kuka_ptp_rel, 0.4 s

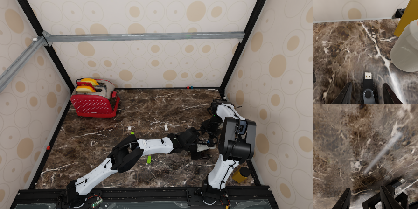R joints -12 103 72 -65 -5 45, 291 -351 59, -8 12 -99, -84 -54 1, 46. L joints -66 151 118 -4 25 18, 203 -339 31, -10 -84 -54, -99 12 0, 46. Camera -147 -57 867, 65 -1 -76, -2 -100 0

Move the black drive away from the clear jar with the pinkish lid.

R: GRIP(45.9)
L: PTP_REL {A1 -0.04, A2 0.61, A3 -0.46, A4 1.09, A5 -0.04, A6 -0.03}
L: GRIP(45.6)
